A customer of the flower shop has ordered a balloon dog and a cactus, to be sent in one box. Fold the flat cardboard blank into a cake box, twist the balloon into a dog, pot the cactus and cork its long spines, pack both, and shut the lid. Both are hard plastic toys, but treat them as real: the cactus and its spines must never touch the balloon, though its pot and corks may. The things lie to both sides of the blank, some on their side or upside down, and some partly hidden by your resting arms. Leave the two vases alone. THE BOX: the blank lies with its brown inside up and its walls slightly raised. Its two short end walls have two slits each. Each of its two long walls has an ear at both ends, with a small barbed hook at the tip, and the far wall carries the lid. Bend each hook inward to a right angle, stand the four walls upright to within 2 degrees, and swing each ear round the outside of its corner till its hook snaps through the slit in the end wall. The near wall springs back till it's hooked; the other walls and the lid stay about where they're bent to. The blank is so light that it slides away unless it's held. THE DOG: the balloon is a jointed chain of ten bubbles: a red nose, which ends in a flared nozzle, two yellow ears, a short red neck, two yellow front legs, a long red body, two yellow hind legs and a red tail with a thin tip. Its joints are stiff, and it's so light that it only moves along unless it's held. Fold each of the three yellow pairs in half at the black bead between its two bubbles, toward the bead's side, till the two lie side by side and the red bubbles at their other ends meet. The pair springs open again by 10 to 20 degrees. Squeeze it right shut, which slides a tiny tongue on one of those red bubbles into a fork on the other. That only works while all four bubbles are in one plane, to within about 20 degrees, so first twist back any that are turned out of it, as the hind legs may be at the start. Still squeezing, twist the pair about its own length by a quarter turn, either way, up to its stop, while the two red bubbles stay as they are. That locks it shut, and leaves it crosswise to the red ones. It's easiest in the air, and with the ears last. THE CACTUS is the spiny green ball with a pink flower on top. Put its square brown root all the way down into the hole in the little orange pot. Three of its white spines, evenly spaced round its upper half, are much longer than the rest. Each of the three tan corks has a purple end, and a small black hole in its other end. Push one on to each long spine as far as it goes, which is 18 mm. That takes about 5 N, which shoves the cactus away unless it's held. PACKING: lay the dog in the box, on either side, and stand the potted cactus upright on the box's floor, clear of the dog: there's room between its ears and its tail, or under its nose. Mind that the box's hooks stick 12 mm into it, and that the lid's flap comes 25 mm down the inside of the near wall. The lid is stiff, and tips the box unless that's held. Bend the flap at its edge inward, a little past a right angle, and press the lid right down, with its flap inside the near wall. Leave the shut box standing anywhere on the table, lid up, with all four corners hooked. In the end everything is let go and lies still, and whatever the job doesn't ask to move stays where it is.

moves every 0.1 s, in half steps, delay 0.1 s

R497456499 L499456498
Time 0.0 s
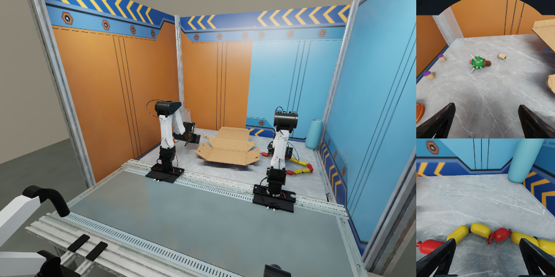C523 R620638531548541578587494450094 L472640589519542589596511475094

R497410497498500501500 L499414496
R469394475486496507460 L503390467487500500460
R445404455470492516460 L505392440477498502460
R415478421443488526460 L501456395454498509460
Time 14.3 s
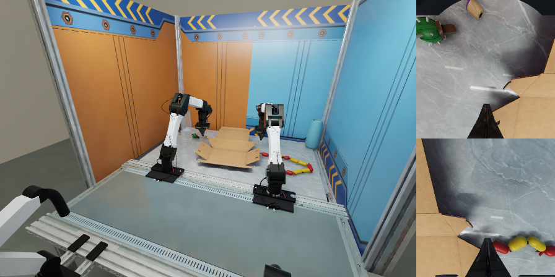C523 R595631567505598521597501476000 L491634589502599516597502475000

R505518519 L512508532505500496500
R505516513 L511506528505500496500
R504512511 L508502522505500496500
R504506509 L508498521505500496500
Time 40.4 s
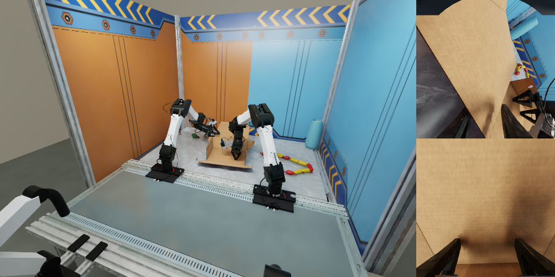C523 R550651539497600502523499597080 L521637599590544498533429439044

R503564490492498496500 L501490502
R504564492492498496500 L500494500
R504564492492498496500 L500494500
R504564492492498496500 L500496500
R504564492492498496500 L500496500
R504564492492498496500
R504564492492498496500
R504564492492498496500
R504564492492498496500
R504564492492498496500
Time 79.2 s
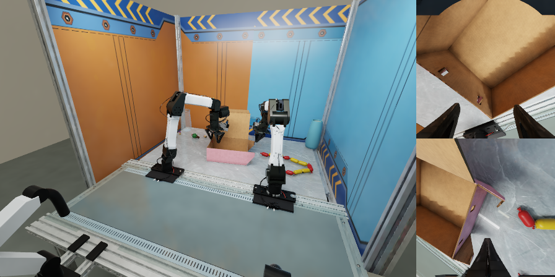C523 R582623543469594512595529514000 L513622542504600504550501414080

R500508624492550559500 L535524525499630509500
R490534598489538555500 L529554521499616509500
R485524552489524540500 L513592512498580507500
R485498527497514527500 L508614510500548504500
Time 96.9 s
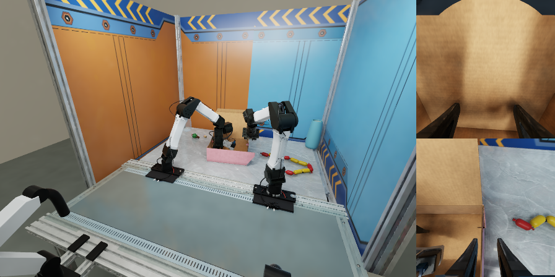C523 R570622544512576564598501481030 L520652547505600501480502402080

R501502491 L495564491499498509500
R503502490 L495564491499500509500
R503502490 L495564491499500509500
R502502493 L495564491499498509500
R502500493 L495564491499498509500
R502500493 L495564491499498509500
R493502471486518507527 L495564491499500509500
R484504446474534516527 L495564491499498509500
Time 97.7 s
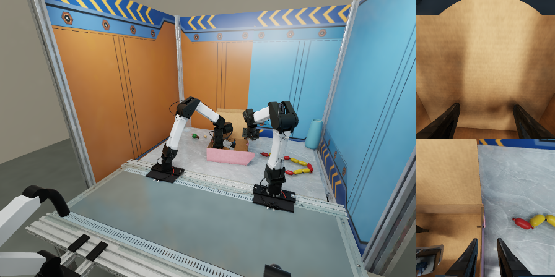C523 R570622543512577563598501480036 L520652547505600501480502402080

R476502430463546522514 L495564491499498509500
R478500423459554526500 L494564489499500509500
R482514413452558526500 L495564491499498509500
R485528403446560527500 L495564491499498509500
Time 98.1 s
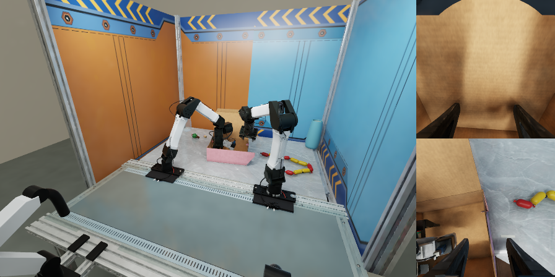C523 R565619536513585551592509461056 L520652547505600501480502402080

R480530396442560528500 L495564491499498509500
R476524396441560531500 L495564491499498509500
R471520395441560531500 L495564491499498509500
R469518394441558531500 L495564491499500509500
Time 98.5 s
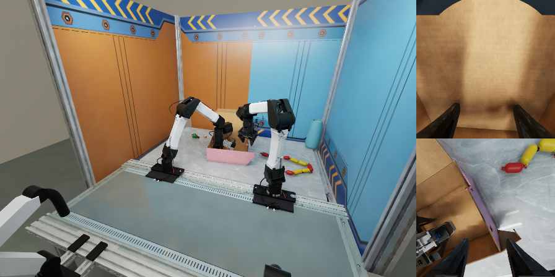C523 R562620525511596527576510435056 L520652547505600501480502402080

R475516417455542521500 L494566489499500509500
R485512442466526513500 L495564491499498509500
R491508465477514507500 L495564491499498509500
R493508477484506504500 L495564491499498509500
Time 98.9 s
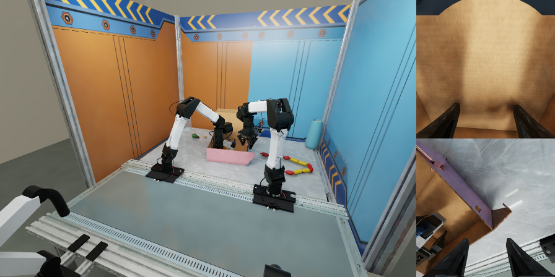C523 R560621517505599511561506421056 L520652547505600501480502402080

R496508482485504501500 L495564491499500509500
R496508484487502500500 L494564489499498509500
R498508484487500500500 L494564489499500509500
R499508485487500500500 L495564491499498509500
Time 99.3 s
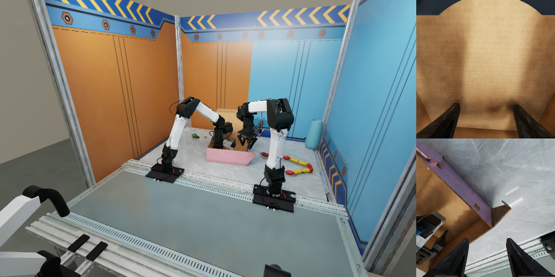C523 R559621516503600509559506419056 L520652547505600501480502402080

R499508485487500500500 L495564491499498509500
R499508485487500499500 L495564491499498509500
R499508485487500499500 L495564491499500509500
R499508485487500499500 L495564491499500509500
R499508485489500498500 L494564489499498509500
R499506485489500500500 L495564491499498509500
R500506487489500500500 L495564491499500509500
R500508487489500500500 L495564491499498509500
R500508487489500500500 L495564491499498509500
R500508487489500500500 L494564489499498509500
R500506487489500500500 L495564491499500509500
R500506487489500500500 L495564491499498509500
R500506487489500500500 L495564491499498509500
R498506490489500500500 L494564489499500509500
R498506490491500499500 L495564491499498509500
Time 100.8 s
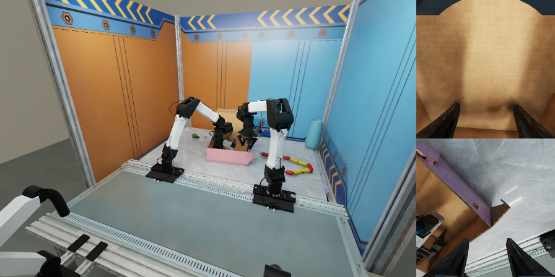C523 R559621516503600508558505419056 L520652547505600501480502402080

R498506490491500499500 L495564491499498509500
R501504491491500499500 L495564491499500509500
R500504489491500499500 L495564491499498509500
R500524494491500499500 L495564491499498509500
R500542496491500499500 L495564491499498509500
R501560497491500499500 L495564491499500509500
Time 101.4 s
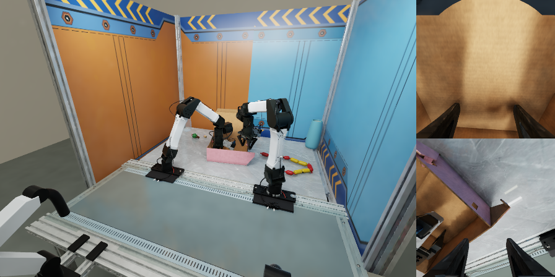C523 R559622516503600507558504419056 L520652547505600501480502402080

R501572497491500499500 L495564491499500509500
R499554498 L495564491499498509500
R498534501 L495564491499498509500
R500516511 L494564489499500509500
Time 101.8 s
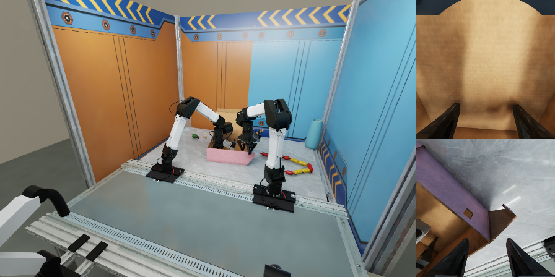C523 R559629515504600505558502419056 L520652547505600501480502402080

R504514518 L495564491499498509500
R505512524 L495564491499498509500
R501508532 L495564491499500509500
R497504531 L494566489497500510500
